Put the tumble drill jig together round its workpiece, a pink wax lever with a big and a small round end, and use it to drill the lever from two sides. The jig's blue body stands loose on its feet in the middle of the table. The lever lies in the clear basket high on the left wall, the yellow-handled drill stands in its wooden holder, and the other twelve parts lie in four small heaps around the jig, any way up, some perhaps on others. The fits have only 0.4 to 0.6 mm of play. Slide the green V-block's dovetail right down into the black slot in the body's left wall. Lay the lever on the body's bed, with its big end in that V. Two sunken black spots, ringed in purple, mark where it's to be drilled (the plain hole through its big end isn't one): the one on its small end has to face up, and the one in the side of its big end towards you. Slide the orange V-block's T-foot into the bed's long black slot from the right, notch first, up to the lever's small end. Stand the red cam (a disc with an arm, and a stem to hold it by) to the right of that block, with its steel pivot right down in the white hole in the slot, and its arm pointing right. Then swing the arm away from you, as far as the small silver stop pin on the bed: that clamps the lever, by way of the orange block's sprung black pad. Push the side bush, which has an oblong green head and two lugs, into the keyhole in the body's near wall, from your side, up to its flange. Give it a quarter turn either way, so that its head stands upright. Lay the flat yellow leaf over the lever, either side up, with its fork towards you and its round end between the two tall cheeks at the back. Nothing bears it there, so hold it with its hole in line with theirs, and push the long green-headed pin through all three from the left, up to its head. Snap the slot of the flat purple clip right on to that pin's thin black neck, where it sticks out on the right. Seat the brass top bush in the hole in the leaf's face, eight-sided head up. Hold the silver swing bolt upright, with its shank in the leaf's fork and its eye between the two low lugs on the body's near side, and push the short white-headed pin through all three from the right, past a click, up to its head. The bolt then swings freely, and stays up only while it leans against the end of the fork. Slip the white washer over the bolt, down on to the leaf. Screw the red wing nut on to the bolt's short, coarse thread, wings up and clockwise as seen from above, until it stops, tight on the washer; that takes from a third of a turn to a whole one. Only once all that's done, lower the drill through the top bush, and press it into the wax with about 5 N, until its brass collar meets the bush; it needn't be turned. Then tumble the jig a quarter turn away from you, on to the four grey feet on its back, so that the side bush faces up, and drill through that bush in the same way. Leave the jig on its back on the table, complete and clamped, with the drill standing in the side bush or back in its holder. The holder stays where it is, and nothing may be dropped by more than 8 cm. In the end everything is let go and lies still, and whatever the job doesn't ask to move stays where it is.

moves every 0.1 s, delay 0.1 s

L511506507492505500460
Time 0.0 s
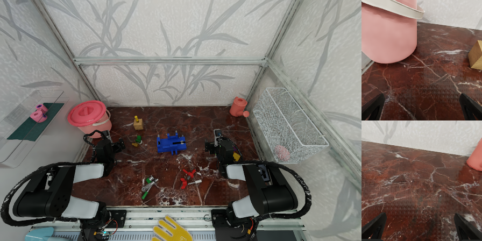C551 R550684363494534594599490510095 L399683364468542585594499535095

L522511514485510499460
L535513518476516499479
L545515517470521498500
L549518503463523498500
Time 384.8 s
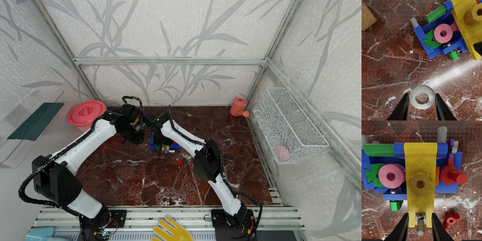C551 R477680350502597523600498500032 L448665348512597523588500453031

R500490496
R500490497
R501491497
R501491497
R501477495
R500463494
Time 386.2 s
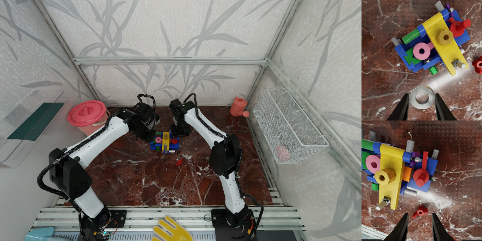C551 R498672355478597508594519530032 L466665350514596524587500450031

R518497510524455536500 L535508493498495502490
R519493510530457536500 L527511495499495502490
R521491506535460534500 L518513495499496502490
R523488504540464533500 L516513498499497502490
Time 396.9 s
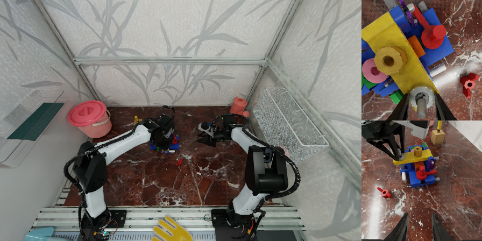C551 R524672354414547522524499597032 L482680347511597523588501453031

L500501501500499500537
L499501500500499500524
hold
L499498500
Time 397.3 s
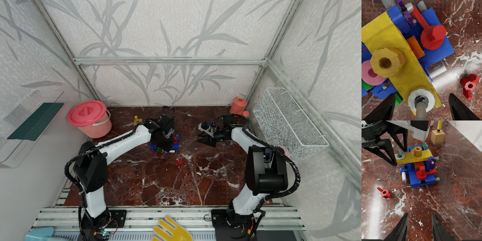C551 R524672354414547522524499597032 L482681347511597523588501453067

L500497500
L500497500
L500497500
L499483498
L498469496
L496456493
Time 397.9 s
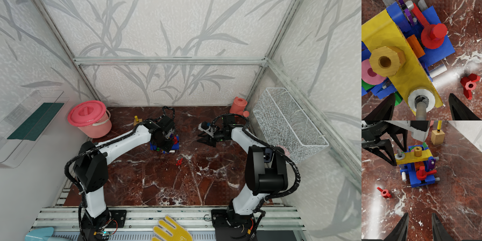C551 R524672354414547522524499597032 L482681347511597522588501453067

L495446491
L491444486
L489443482
L496461481500514504500
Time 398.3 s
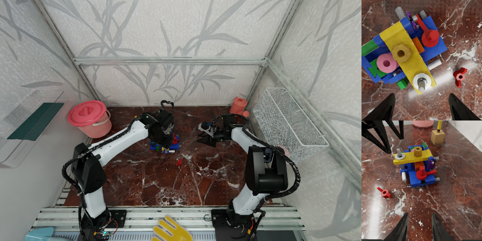C551 R524672354414547522524499597032 L481669346511597523589501454067

L504479481500527508500
L511499482499539512500
L515511484499545513500
L518520487498548514500
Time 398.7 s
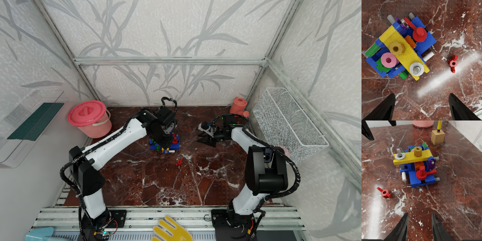C551 R524672354414547522524499597032 L483663341511597522576506435067

L519524488498550513500
L520522488498551511500
L520519488499552510500
L521518487498552509500
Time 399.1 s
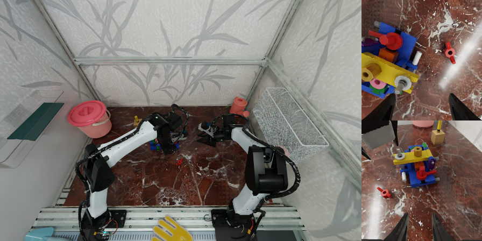C551 R524672354414547522524499597032 L487672337507599516538512408067

L522519487497552508500
L521521485496552507500
L519522484495552507500
L517520484495549506500
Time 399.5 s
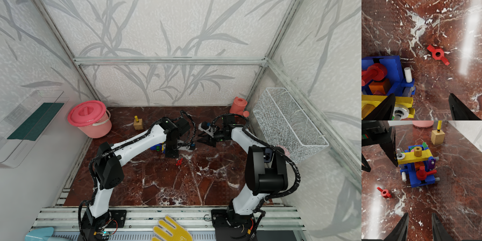C551 R524672354414547522524499597032 L492679333505599511490511401067

L517517485495546505500
L513514485495539504500
L510511486495533503500
L507508488495527502500
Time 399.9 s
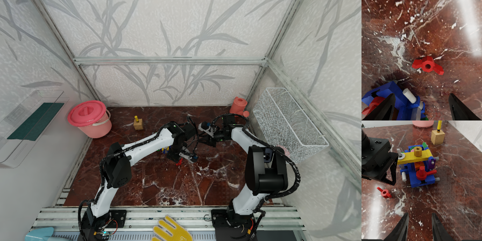C551 R524672354414547522524499597032 L495686330502600507451507413067

L506507489496522501500
L505504491496516501500
L504502492496510500500
L503502493496507500500
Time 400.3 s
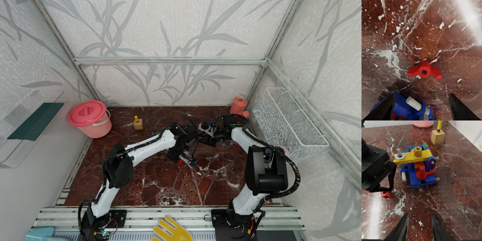C551 R524672354414547522524499597032 L496687329502600505436505423067

L503501493496505500500
L503501494497504500500
L502501494497503500500
L501500494497502500500
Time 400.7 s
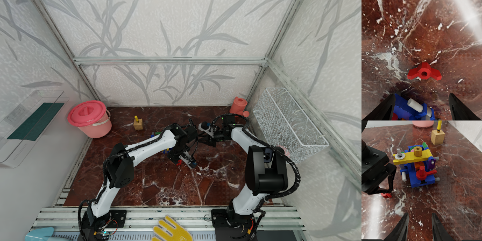C551 R524672354414547522524499597032 L496688329502600505434505425067

L500500495497501501500
L500500496
L499500498
L498501498
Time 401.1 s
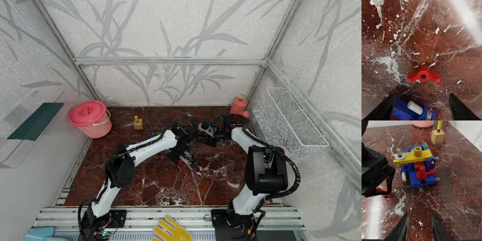C551 R524672354414547522524499597032 L497687328502600502433503426067

hold
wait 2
L500507501
L500513501
L500519501501500500500
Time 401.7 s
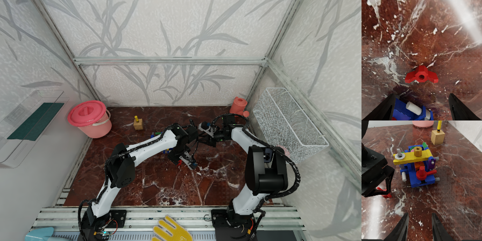C551 R524672354414547522524499597032 L496688327502600502433502426067

L500522501
L502518502
L504513504
L504513504
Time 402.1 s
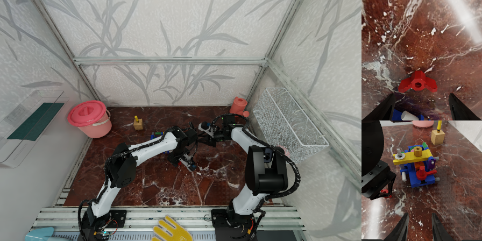C551 R524672354414547522524499597032 L496692327501600501433501426067

L502514502
L501515502
L501515502
L502514502
